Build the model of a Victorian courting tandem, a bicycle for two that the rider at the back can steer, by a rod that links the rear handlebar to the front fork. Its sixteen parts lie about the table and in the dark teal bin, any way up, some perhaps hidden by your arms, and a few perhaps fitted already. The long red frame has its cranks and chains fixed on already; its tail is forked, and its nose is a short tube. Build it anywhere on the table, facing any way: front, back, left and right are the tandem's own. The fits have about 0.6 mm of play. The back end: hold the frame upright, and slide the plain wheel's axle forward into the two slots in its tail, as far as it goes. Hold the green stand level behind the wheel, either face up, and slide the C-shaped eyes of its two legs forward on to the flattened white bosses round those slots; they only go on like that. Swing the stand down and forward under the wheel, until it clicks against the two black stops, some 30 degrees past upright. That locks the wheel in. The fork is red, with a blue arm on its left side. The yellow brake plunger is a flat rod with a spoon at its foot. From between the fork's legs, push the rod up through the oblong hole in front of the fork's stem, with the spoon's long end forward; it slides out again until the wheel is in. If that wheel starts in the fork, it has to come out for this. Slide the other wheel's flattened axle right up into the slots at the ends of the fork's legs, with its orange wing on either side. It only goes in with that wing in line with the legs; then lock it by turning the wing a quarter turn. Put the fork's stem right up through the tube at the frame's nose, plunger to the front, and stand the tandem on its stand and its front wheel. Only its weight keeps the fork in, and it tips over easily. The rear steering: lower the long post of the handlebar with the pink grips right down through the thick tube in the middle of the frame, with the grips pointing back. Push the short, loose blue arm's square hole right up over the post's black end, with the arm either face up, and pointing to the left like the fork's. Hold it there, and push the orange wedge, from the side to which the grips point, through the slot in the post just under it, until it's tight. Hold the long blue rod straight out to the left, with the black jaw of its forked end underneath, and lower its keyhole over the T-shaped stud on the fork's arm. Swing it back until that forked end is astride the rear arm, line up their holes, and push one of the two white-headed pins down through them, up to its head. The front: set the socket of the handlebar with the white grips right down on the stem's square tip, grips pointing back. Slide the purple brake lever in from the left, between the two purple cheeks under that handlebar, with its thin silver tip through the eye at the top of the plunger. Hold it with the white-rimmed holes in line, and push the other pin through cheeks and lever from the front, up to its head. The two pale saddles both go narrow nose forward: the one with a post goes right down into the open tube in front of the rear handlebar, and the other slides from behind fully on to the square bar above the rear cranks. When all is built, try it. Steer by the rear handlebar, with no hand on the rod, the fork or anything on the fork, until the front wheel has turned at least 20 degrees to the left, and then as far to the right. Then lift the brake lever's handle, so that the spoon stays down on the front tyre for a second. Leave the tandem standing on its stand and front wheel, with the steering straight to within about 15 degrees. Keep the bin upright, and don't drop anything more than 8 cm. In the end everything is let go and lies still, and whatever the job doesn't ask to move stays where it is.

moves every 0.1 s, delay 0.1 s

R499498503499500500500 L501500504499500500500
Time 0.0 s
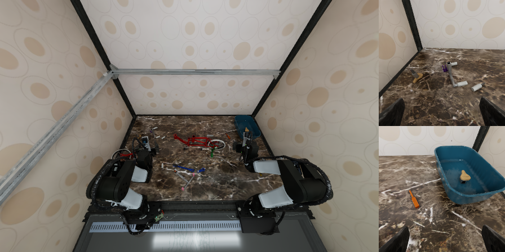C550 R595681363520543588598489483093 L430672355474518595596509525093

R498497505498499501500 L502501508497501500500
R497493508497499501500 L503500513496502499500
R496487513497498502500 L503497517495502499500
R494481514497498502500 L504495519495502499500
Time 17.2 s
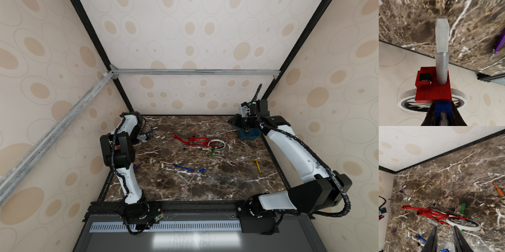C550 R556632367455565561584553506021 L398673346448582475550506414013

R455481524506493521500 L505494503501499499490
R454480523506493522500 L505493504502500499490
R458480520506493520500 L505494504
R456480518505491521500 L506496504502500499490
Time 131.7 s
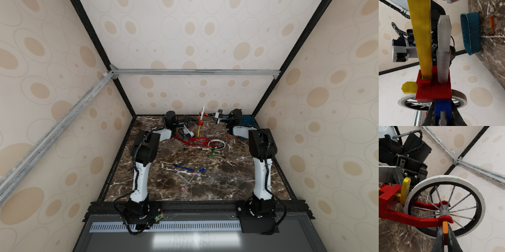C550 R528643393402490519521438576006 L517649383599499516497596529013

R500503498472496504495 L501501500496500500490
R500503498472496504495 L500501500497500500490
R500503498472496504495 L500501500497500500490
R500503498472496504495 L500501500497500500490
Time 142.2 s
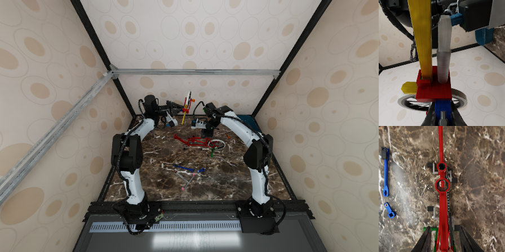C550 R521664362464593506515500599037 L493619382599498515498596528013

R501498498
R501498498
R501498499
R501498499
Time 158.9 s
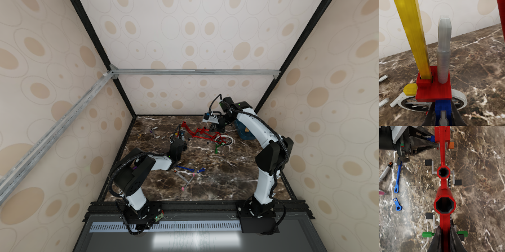C550 R532651362446584507515501599012 L485674367506534594596523486013

hold
R499498499
R499500499500500498490
R500501499499501494490
R500502499499501492490
R501503499499501489490
R502504499499501491490
R503505499498501493490
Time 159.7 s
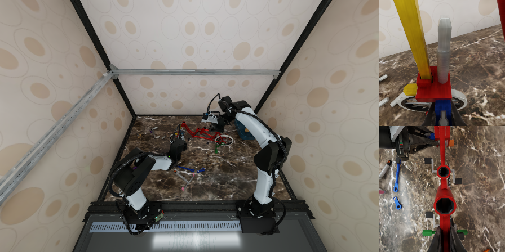C550 R532650362451587508516500599011 L484674367505534594597522487013

R503505499498501495490
R503504499499501496490
R503504499499500496490
R502504500499500496490
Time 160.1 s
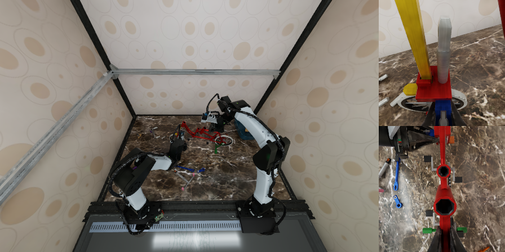C550 R532651362452588507516501599012 L484674367505534594597522487013

R502503500500500497490
R502502500
R502502500
R502502499
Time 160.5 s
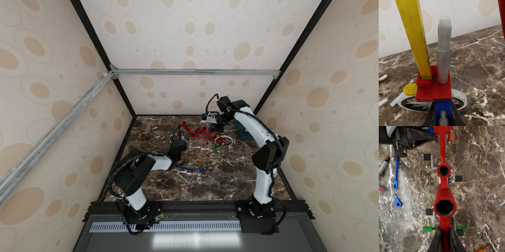C550 R532651362454588507516501599012 L484674367505534594597522487013

R502501499
R501501499
hold
hold
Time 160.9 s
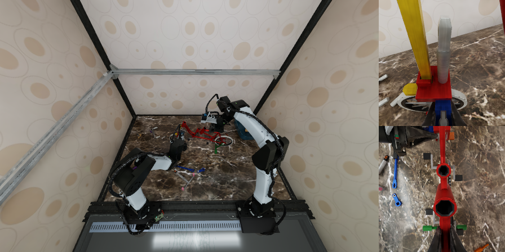C550 R532651362455589507516501599012 L484674367505534594597522487013

hold
hold
hold
hold
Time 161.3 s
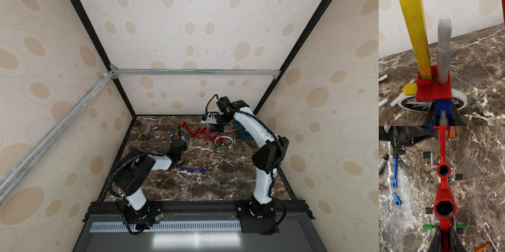C550 R532652362456589507516501599012 L484674367505534594597522487013

R499498500
R499497500
R499497500
R498497500
R498498500500500499490
R498498500499500496490
R498499501499500493490
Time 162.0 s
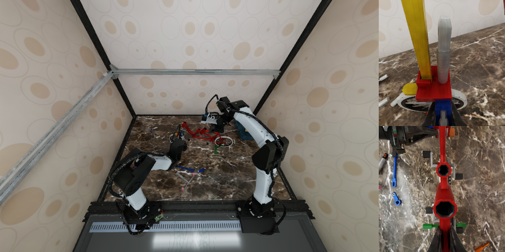C550 R533652361457590507516501599012 L484674367505534594597522487013

R498501501498500492490
R499505500497500491490
R501508499496501490490
R502510498496501492490
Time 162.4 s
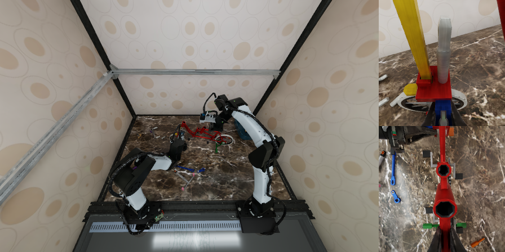C550 R532650362461592507515499599012 L484674367506534594597522487013

R502511498497501494490
R502511499497501495490
R502510500497501496490
R501510500497501496490
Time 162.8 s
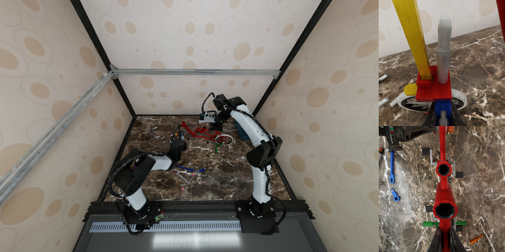C550 R532650362465593507516499599012 L484674367505534594597521487013

R501508500498501497490
R501506500
R501503500
R501502500
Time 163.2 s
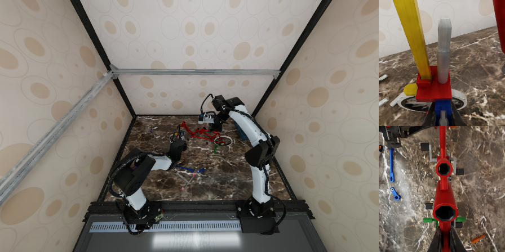C550 R532652362467594505516500599012 L484674367505534594597521487013

hold
hold
hold
hold
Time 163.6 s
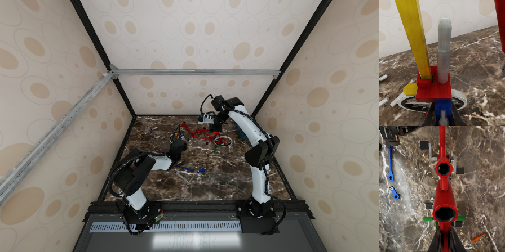C550 R532652362468595505516500599012 L484674367505534594597522487013

hold
hold
R499499501
R499499501
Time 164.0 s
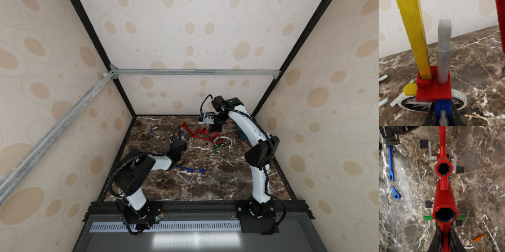C550 R532653362468595504517501599012 L484674367505534594597522486013

R499499501
R499499501
R498499501
R498499501
R498499501
R499499501
R498499501
R498499501
R498499501
hold
R500498501
R500498501
R500498500
R500495500
R501492500
R501492500
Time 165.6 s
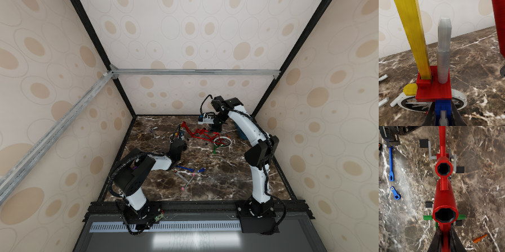C550 R532653362468595504516501599012 L484674367506534594597522487013

R501493499
R500494498
R500494499
R500494498
R500494499
R500494499
R500494499
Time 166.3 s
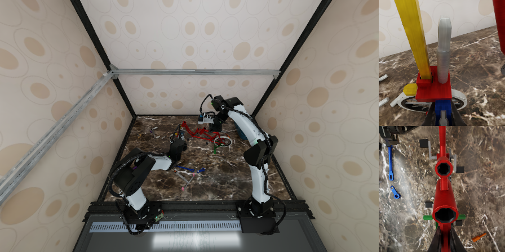C550 R532653362469595504517501599012 L484674367506534594597522487013

R500495499
R499495499
R499495499
R499495499
R499495499
R499496499
R499496499
R499496499
R499496499
R499496499
R499496499
R499496499
R499497499501499498490
R499497500500499495490
R500498501500500492490
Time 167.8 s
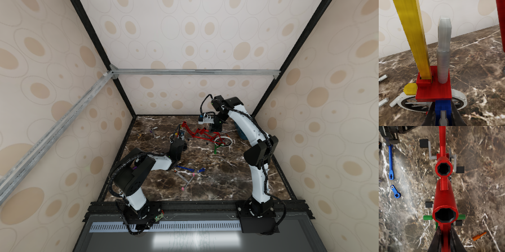C550 R533651361471595504517501599012 L485674367506534594597522486013

R499502502499500490490
R498516500497500492490
R500523499494501492490
R501522502495502494490
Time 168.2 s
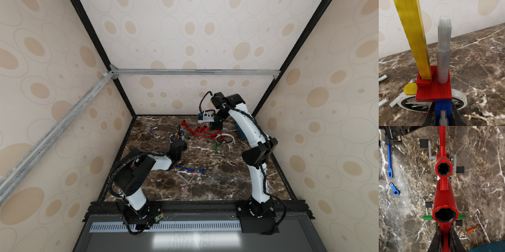C550 R533647361474596508515496599012 L485674367506534594597522486013

R500519505496502496490
R499518505496502496490
R498518505496501497490
R499515504497501497490
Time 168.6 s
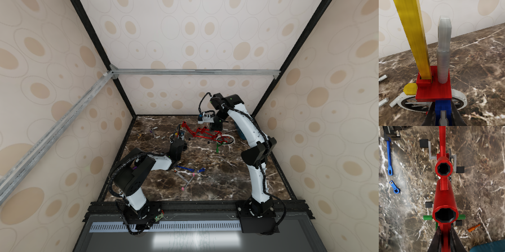C550 R533650361477597506516498599012 L485674367506534594597522486013

R499508503
hold
R499495500
R499497499
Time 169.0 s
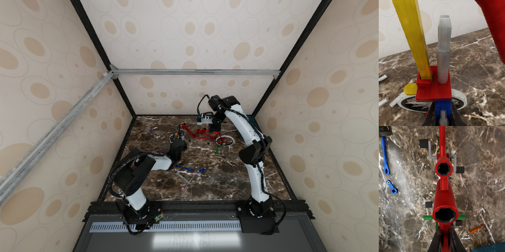C550 R533653362478597505517499599012 L485674367506534594597522486013

R500499498
R501499498
R501499498
R501499498
R501499498
R501500498
R501500498
R502498496 L499499499
R502497494501500499490 L499499498502500500490
R503495492501500498490 L499499497
R503492491503501498490 L500498496504500500490
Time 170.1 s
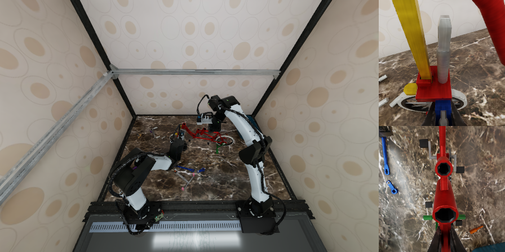C550 R533654361479598503516500599012 L485674367506533594597522486013

R503485493505501499490 L500497496504500500490
R504484492506501498490 L500497497505500500490
R504484494506501498490 L498497498505500500490
R504486495506501498490 L498497498505499500490
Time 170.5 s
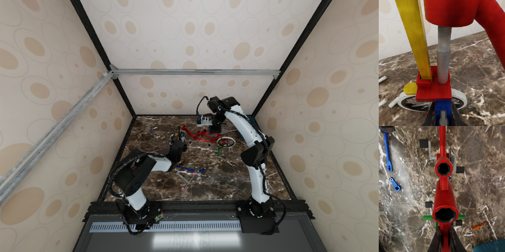C550 R533653358482598504517499599012 L485674366508530595597521486013

R504488496506501499490 L498499497504499501490
R504488495506501499490 L499499497504499501490
R503490498506501499490 L499500498503499501490
R502490502506501500490 L498501499
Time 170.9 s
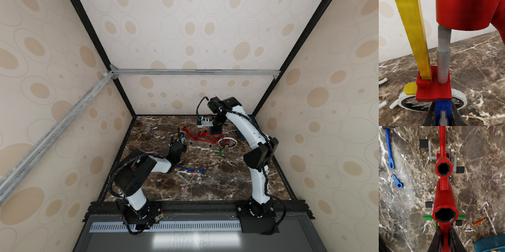C550 R534651355484599505517497599012 L485672365508526596597521486013

R501493504505501500490 L498502500
R501494505505501500490 L498504500
R501494505505501500490 L498504500
R501494505505501500490 L498504499
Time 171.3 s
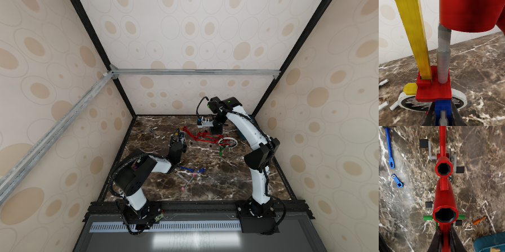C550 R535650355485599506517496599012 L485672365508525596597521486013

R500494504504500501490 L498503499
R499494503503500501490 L499502499
R499495502
R499497501
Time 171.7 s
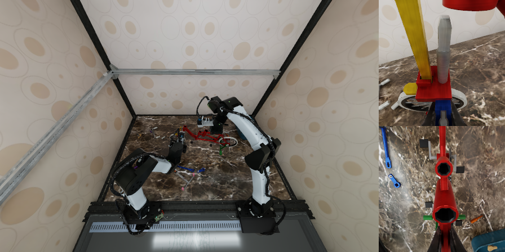C550 R535649356485599509517494598012 L485672365507525597597522487013

R499498501 L500502500
R499498501
R499498501
R499498501
R499498501
R499498501
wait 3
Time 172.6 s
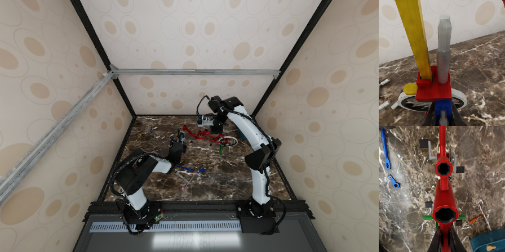C550 R535649356485598510517493598012 L485672365507525597597522487013

hold
R499502500
R498504501
R496505501
R495506502500500500490
R496506502
R498506503
R499507502
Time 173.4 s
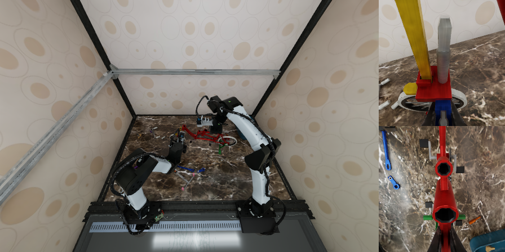C550 R533648356484598511516492598012 L485673365507525597597522487013

R500507502
R500507502
R501507501
R501507501
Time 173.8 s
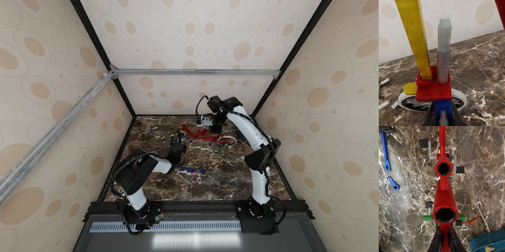C550 R533648357484598511517491598012 L485673365507525596597522487013

R501507501
R501505500
R501503501
R501503500
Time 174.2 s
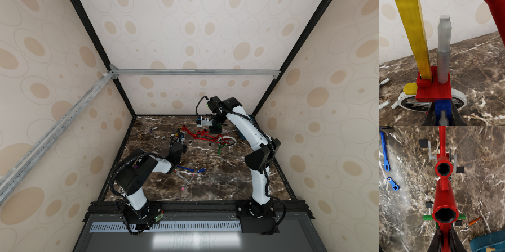C550 R533649357484598511517492598012 L485673365507525596597522487013

R501502500
R501502500
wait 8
R500503500
R499504499
R499504500
R499502501
hold
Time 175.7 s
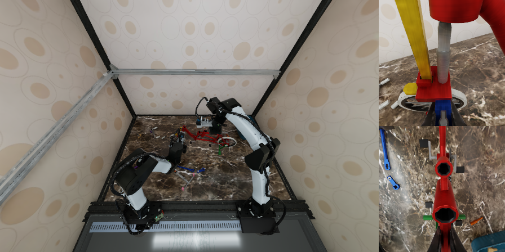C550 R534651356485598509517493598012 L485673365507525596597522487013

hold
hold
hold
hold
hold
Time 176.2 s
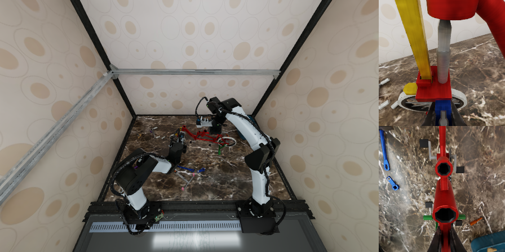C550 R533651357485598510517493598012 L485673365507525596597522487013

hold
R499500501
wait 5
R499500502
hold
hold
hold
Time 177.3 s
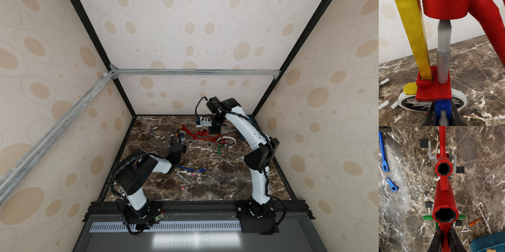C550 R533651358484598510517492598012 L485673365507525596597522487013

R501499499
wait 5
R500501499
R500502499
R500502499
R500502499
R500502500
R500502499
